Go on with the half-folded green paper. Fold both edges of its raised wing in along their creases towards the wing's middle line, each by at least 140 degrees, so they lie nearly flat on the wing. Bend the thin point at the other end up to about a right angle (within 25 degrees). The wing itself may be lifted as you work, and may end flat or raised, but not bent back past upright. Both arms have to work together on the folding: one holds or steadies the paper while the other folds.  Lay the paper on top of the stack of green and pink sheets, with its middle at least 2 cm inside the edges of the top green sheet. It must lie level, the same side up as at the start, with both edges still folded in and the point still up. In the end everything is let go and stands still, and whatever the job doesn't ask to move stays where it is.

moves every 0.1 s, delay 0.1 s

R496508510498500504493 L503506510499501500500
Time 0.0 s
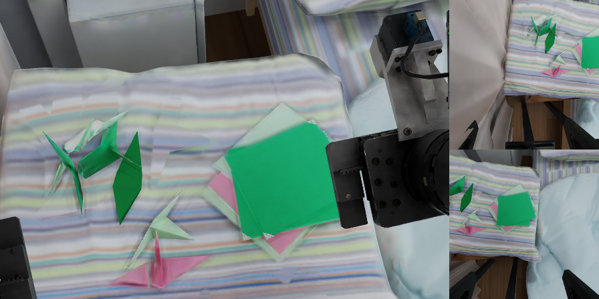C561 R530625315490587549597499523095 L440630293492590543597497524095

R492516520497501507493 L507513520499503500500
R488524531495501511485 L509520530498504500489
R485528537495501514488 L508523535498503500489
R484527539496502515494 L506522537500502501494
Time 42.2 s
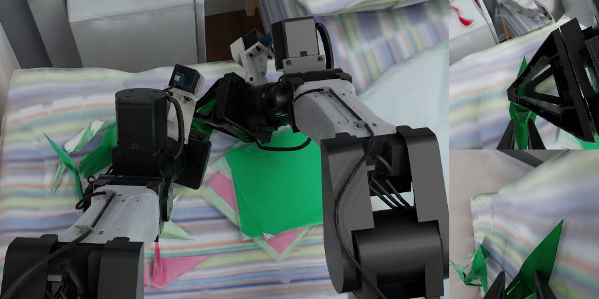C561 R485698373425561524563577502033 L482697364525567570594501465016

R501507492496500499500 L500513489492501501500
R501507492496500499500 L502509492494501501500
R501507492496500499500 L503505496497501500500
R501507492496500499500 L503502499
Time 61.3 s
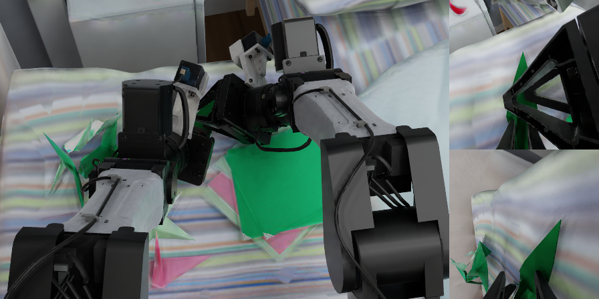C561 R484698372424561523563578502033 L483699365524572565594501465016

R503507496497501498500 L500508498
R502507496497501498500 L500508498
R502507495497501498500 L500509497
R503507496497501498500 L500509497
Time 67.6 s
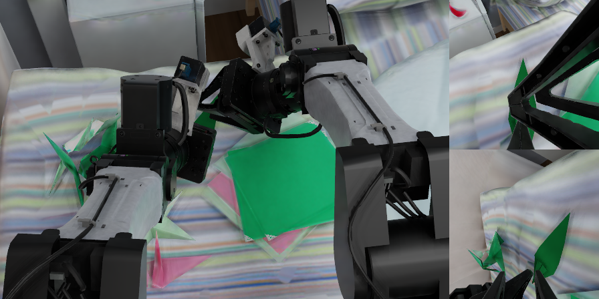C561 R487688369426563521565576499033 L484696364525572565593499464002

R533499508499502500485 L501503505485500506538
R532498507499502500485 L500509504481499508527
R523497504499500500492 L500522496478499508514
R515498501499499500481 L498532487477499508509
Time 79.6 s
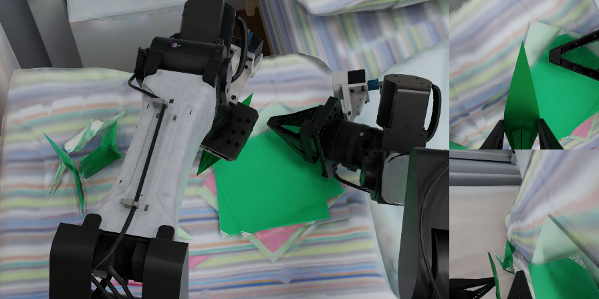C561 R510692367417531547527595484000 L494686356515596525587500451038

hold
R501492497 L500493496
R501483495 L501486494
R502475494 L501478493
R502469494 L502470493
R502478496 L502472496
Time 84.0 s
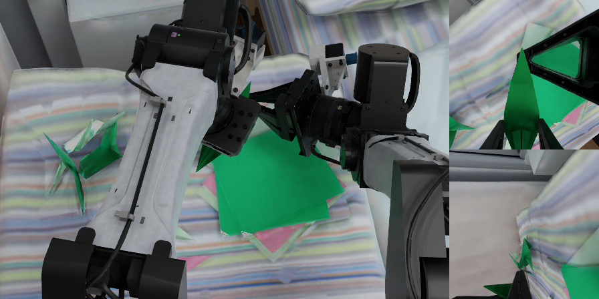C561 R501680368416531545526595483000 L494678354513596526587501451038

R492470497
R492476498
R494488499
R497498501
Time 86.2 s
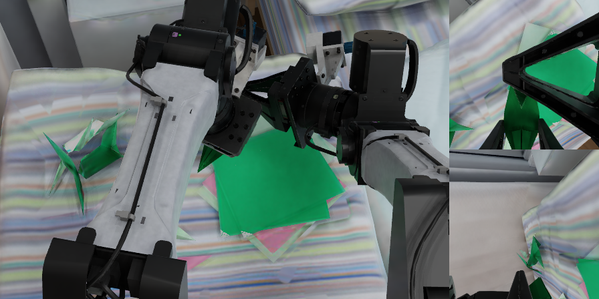C561 R498672368417532546527595483000 L494678354514596525587500451038

R523498504
R535504497
R536510492
R528513487495499496500
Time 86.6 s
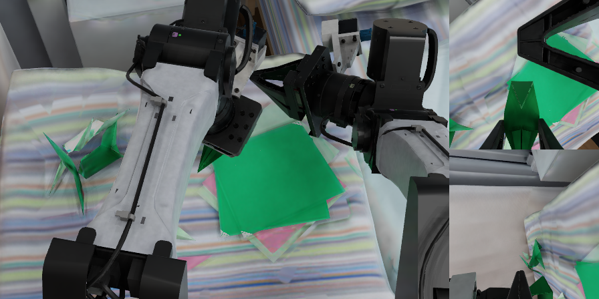C561 R505669370418531548527595485000 L494678354514596525587500451038

R516514484493497492500
R510519476490496486500
R511525472488497481500
R508534468486499478500
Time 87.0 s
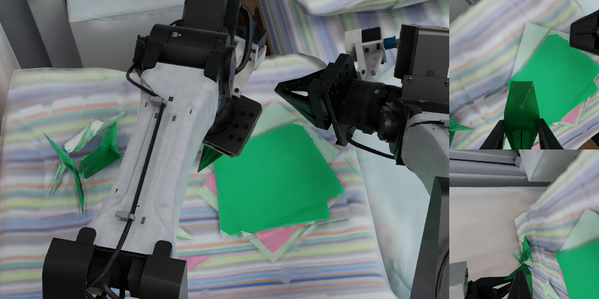C561 R511672366421540546535591480000 L494678354514596525587500451038

R505541468484499476500
R501546470483500475500
R497548471482500475500
R499538477486500480500
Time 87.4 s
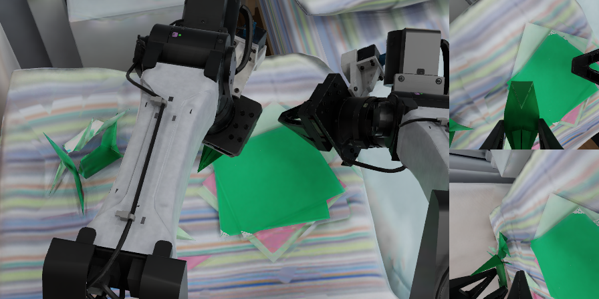C561 R512680360432562539554579470000 L494678354514596525587500451038

R502534481490501487500
R504531485493501492500
R503531485495501495500
R502528488496501497500
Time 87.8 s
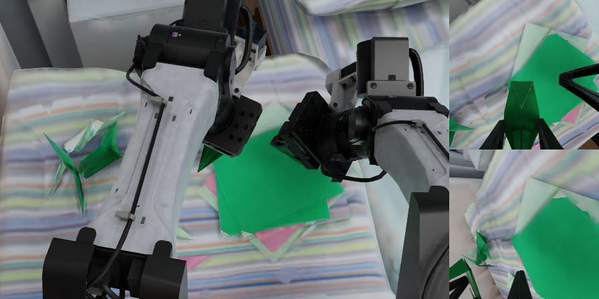C561 R511687355440573534563569465000 L494678354514596525587500451038

R501523492497500498500
R500520494
R499521495
R499524493497500499500
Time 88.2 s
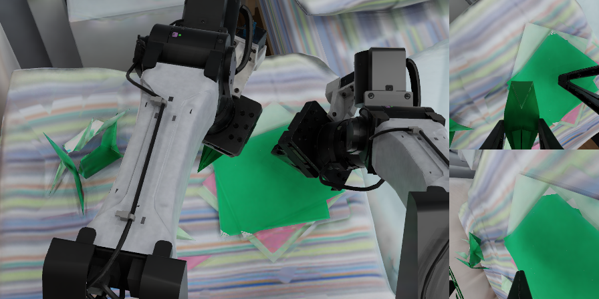C561 R511690354441573534564568465000 L494678354514596525587500451038

R499527492496500499500
R499528491496500499500
R500527492495500499500
R500525492495500500500
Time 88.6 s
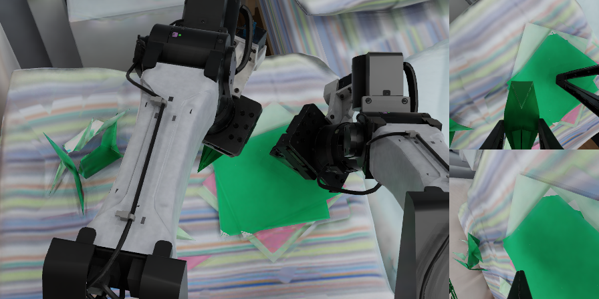C561 R510691354442573536565568466000 L494678354514596525587500451038

R501524492494500500500
R500524491494500500500
R500525491494500500500
R500525491494500500500
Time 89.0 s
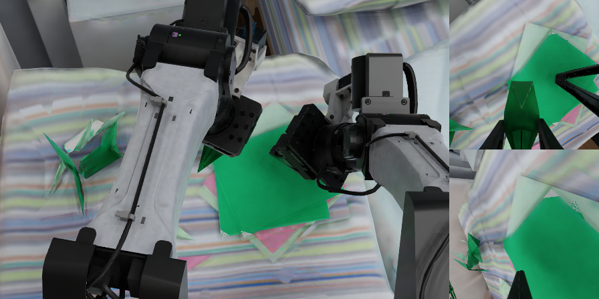C561 R510692355442573536565569467000 L494678354514596525587500451038

R501522491494500500500
R501513494496500500500
R501503498
hold
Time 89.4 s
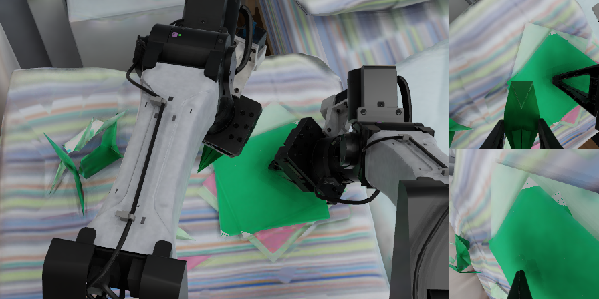C561 R510697352442575532565567463000 L494678354514596525587500451038

hold
R500501499
R500503499
R500505499
R500506501
R500507501
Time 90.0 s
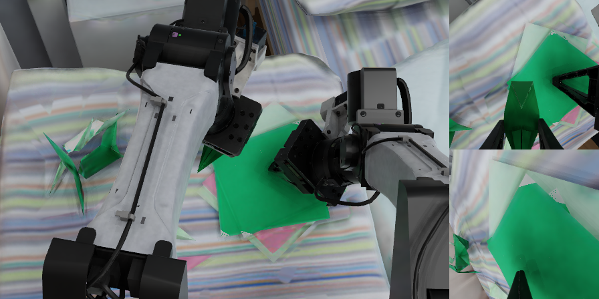C561 R510698352442575532565567463000 L494678354514596525587500451038

R501509501
R501509500
R500509501
R500508501
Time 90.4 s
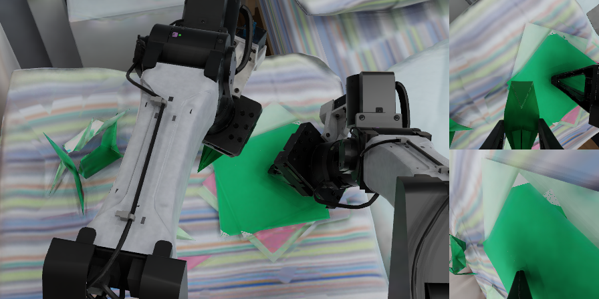C561 R510700352442575532565567463000 L494678354514596525587500451038

R500509500
R500509499
R500508498
R501508497
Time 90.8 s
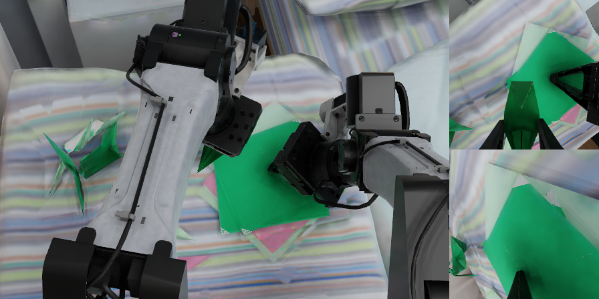C561 R510700353441574534565567464000 L494678354514596525587500451038

R501508497
R500508496
R500500500500500500500
R500500500
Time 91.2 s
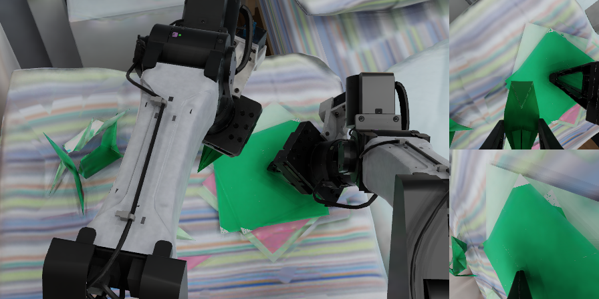C561 R510700353441573534564568465000 L494678354514596525587500451038

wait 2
R503501500
R505502500
R507501500
R509502499
R508501499
R510502499
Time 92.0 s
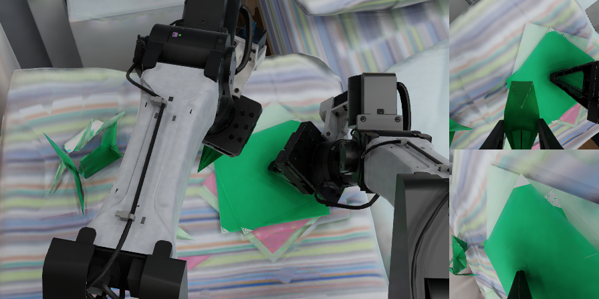C561 R511700354440573534564569466000 L494678354514596525587500451038

R510502499
R509502499
R507501499
R505502499
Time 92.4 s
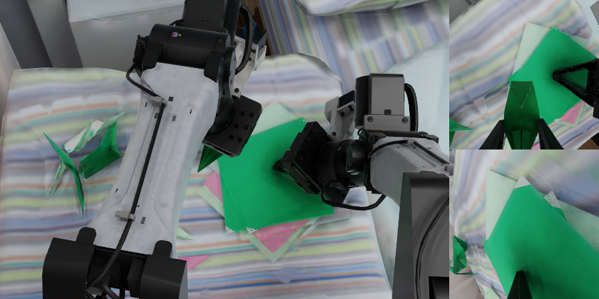C561 R512700354440572534564569467000 L494678354514596525587500451038

R505501499
R505501499
R505502499
R504501499
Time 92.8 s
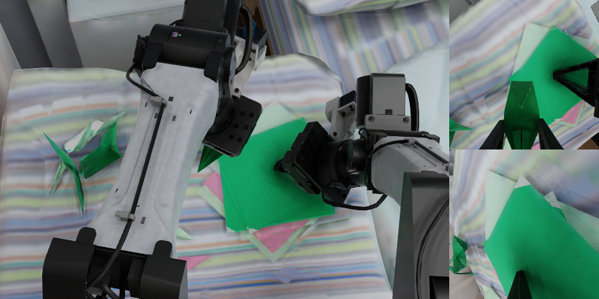C561 R512700354440572534564569467000 L494678354514596525587500451038

R503501499
R502501499
hold
hold
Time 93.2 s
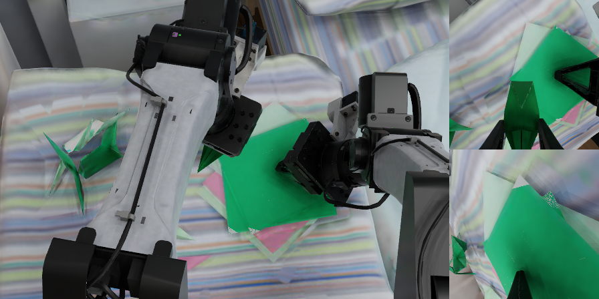C561 R513700353440573533564568465000 L494678354514596525587500451038

hold
R504501499
R507501498
R508501497
R509501496
R509501496
R509501495
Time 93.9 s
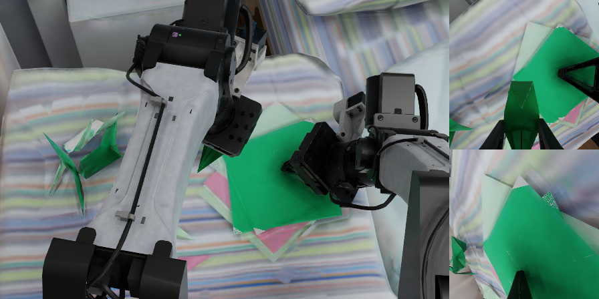C561 R515700353440573534564568465000 L494678354514596525587500451038

R506501495
R503501496
R501501496
R501501496
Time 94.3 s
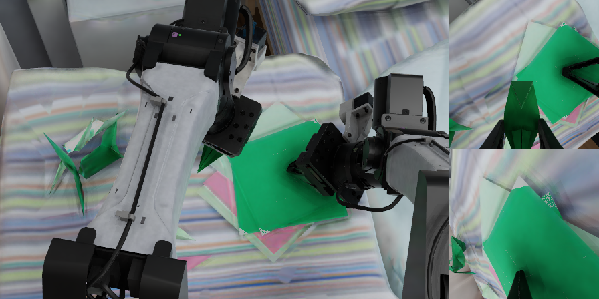C561 R517700353440573534564569466000 L494678354514596525587500451038

R501501496
R501501496
R501501496
R501501497
R501490497
R501480497
R500468498
R499457501
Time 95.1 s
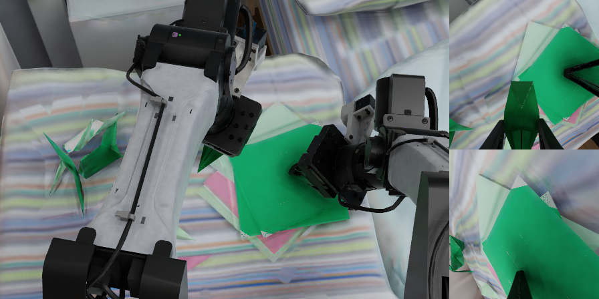C561 R518700351441575532565567463000 L494678354514596525587500451038

R505451507505499501500
R512446512508498502500
R523446514509498503500 L507502499
R529449512509498503500 L513504499
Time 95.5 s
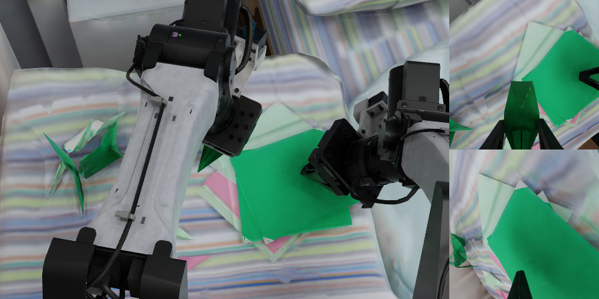C561 R523694350444578529566563458000 L494678354514596525587500451038

R524454509509497504500 L516505498
R522457507508496505500 L523509498
R522458506508495505500 L527513499
R520460508509495506500 L525515500
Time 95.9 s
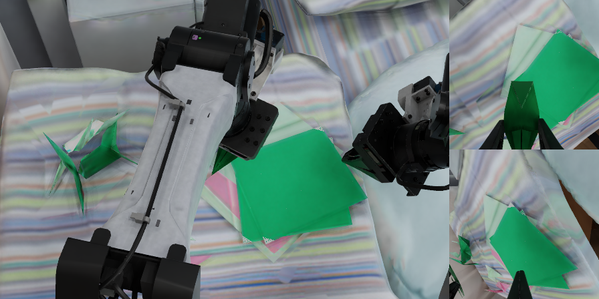C561 R535686350446579530566562457000 L500679353515596525586500449038

R523466507508495506500 L526519500
R523473505506495506500 L525520501500497500500
R520476506506495506500 L522520502500497500500
R516477506506496506500 L520522502500497500500
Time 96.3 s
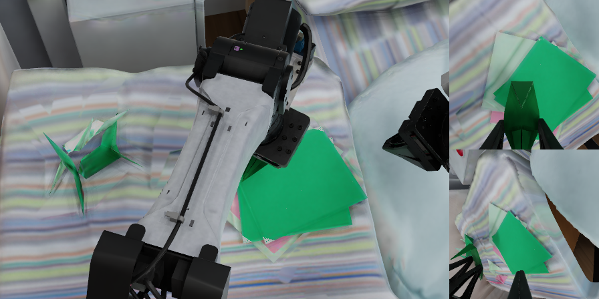C561 R547680351446578531567562459000 L509683352515596524586500448038

R509477507507496506500 L516523503500497500500
R504478508507496506500 L512521503501497500500
R502480509507496506500 L509520503501497500500
R499482510507497506500 L506516502501497500500
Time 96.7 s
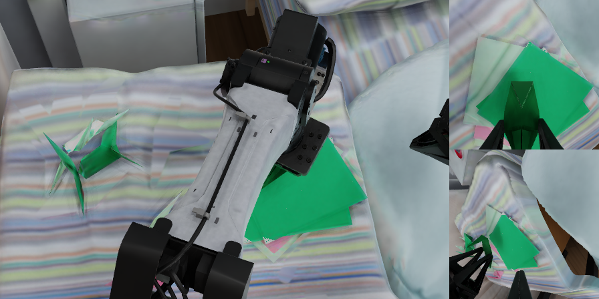C561 R554678350446579530567562459000 L515688352515596524586499449038

R495483511508498506500 L504515502
R493484512508498506500 L502515501
R492483513508498506500 L501516501
R492484513508499505500 L501517501
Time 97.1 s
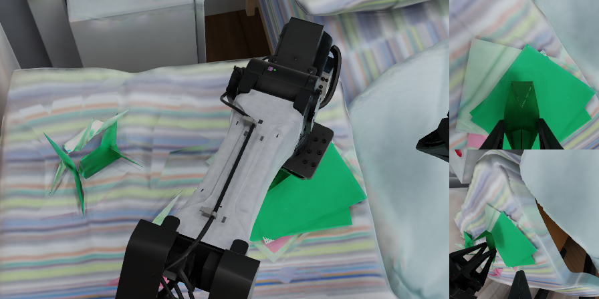C561 R555677350445578529567562460000 L516691353515596525586500449038

R493484514509499505500 L502517500
R493485513508499505500 L502517500
R495487511507499504500 L501514499
R497490508505500502500 L500511500
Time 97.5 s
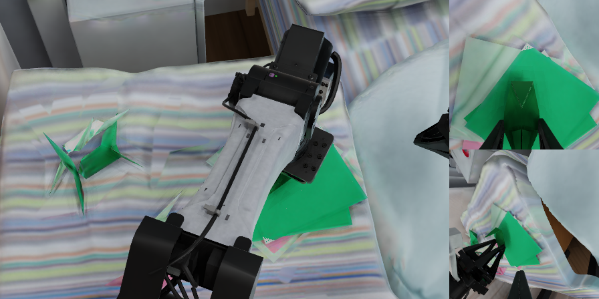C561 R554675351442575531565566462000 L517694353515596525586500450038

R498496504 L499508499
L499507500
L499507499
L499507499
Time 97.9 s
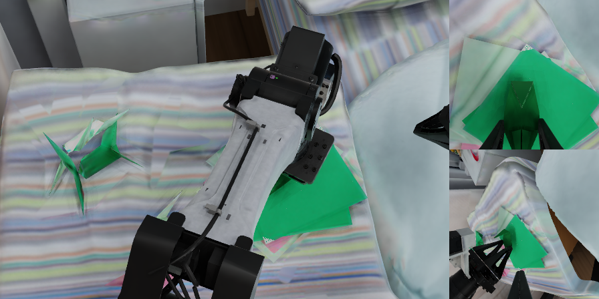C561 R554673353441573534564568465000 L517695353515595526586500450038

L499507499
R499501498 L500505499
R499501498 L500503500
R499501498 L501501500
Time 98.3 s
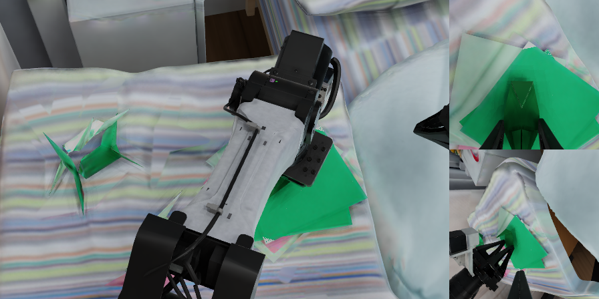C561 R554673353441573534564568465000 L517696353514596525587500451038

hold
hold
hold
hold
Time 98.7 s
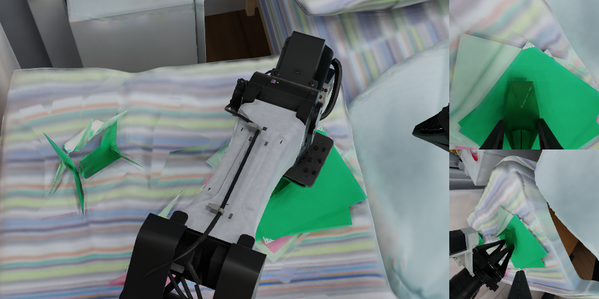C561 R554674353441573534564568464000 L517697353514596525587500451038

R501498500
R501498500
R501498500
R501498500
R501498500
R501498500
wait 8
L501502499
L502504498
L504507497499500500500
L504508496
L502510496
L501511497
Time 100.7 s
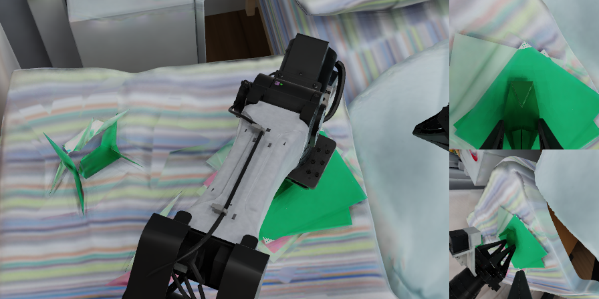C561 R554673353441573534564568464000 L518697352515596525587500450038

L499509498
L500506499
L500505500
L500504499
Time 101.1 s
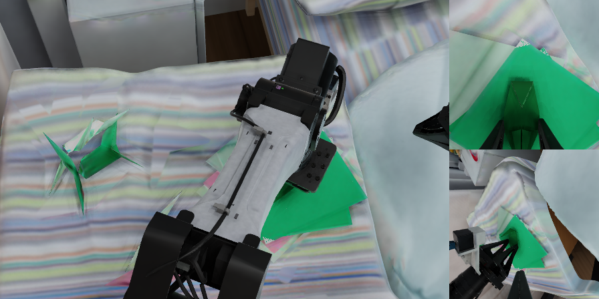C561 R554673353441573534564568464000 L518699352514596525587500450038

L499504499
L499503499
L499503499
L499502499
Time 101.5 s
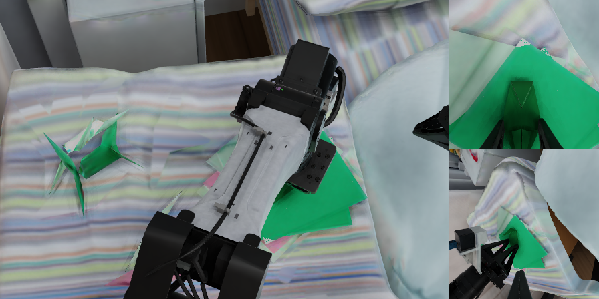C561 R554673353441573534564568464000 L518699352514596525587500451038

hold
hold
hold
hold
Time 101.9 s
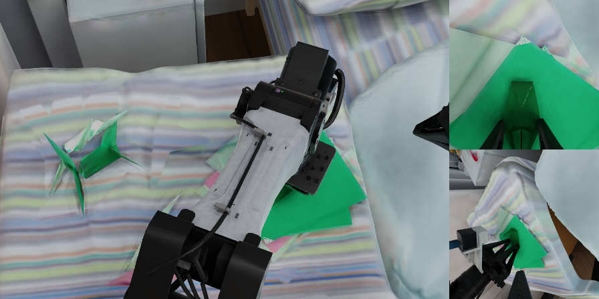C561 R554673353441573534564568464000 L518700351514596524587499451038

L500499500500500500514
L500499500500500500510
L500499500500500500506
hold
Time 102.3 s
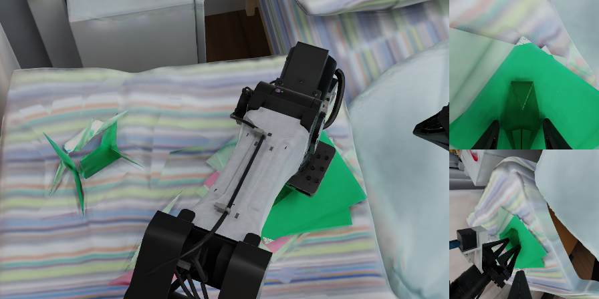C561 R554673353441573534564568464000 L518700351514596524587499451049

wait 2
L500490500
L500481500
L497468499
L495457498
L483446489
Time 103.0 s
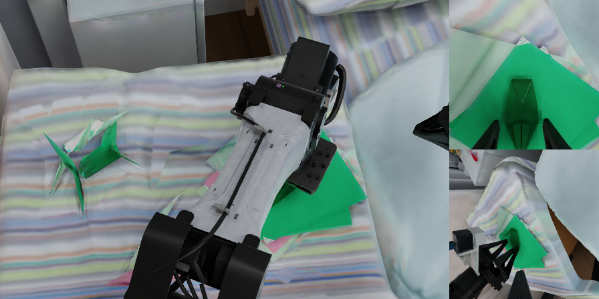C561 R554673353441573534564568464000 L518698351514596524587499451049

L473436481
L459430474
L450433470
L453449469
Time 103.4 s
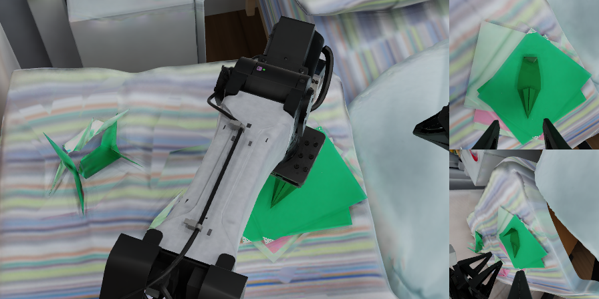C561 R554673353441573534564568464000 L510683346513596524588500453049

L463465472500503500500
L474477476499504500500
L481482479499505499500
L487483484500505499500
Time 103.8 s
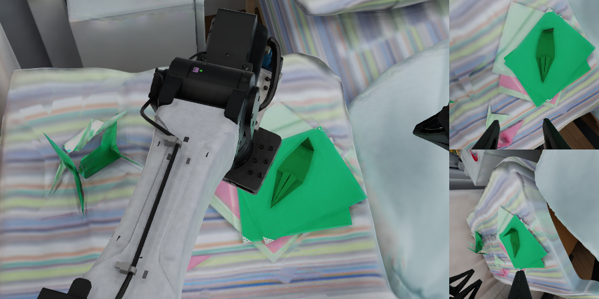C561 R554673353441573534564568464000 L498674339512596524589501454049

L488481487501504498500
L490481488502503498500
L490482488502503498500
L490483489502503498500
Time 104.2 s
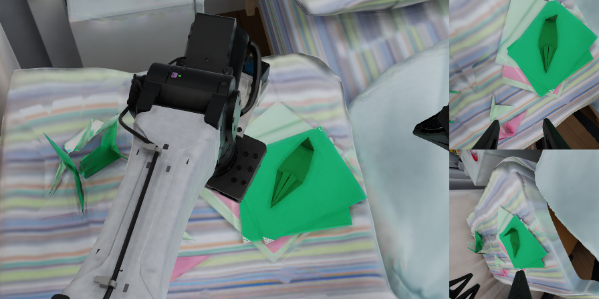C561 R554673353441573534564568464000 L494672336512596523588500453049

L492483491502503498500
L492483491501503499500
L493484490501503499500
L494484490501503498500
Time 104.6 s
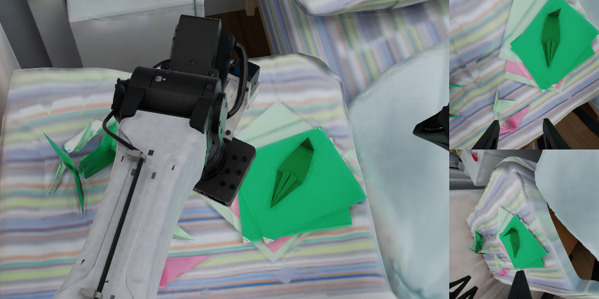C561 R554673353441573534564568464000 L491671335512596523588500453049

L496484492502502498500
L497485493502502498500
L499487494502502498500
L499488494501502498500
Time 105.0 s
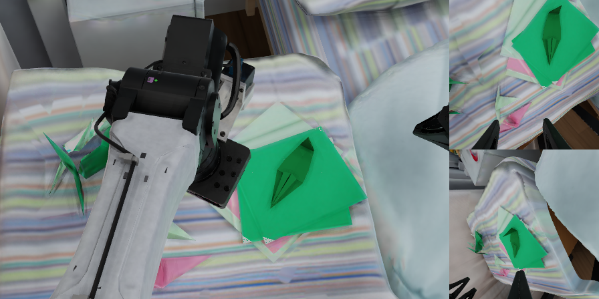C561 R554673353441573534564568464000 L490670334512596523588500453049

L499488495502502498500
L499487495502502499500
L500488495502502499500
L500492497
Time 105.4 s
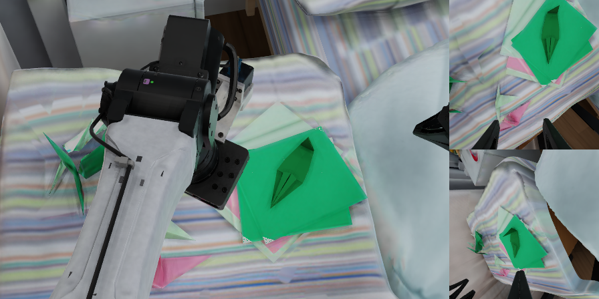C561 R554673353441573534564568464000 L490668333513596524588500452049

L500498498
L500502499
L500503500
L500503500
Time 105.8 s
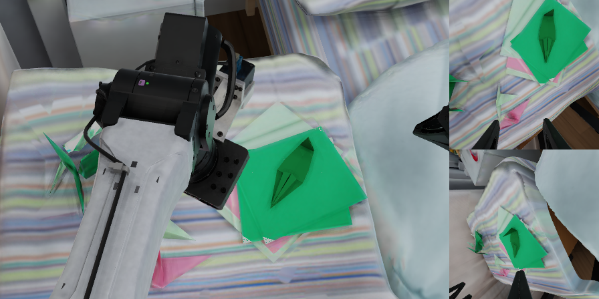C561 R554673353441573534564568464000 L490666333514596525587500451049

L500502500
L500502500
L500502501
hold
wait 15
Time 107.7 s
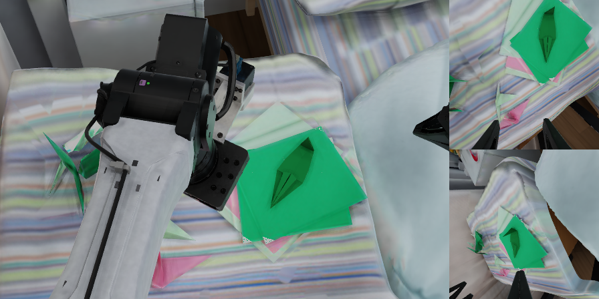C561 R554673353441573534564568464000 L490667332514596524587500451049

hold
hold
hold
hold
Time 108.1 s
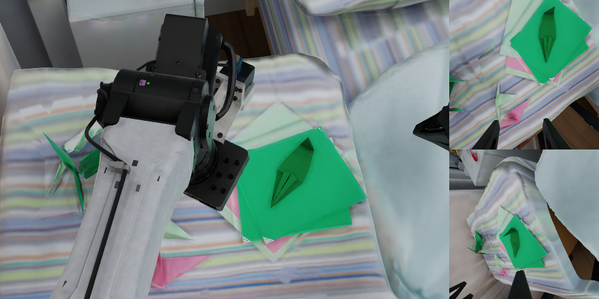C561 R554673353441573534564568464000 L490667332514596524587500451049

done
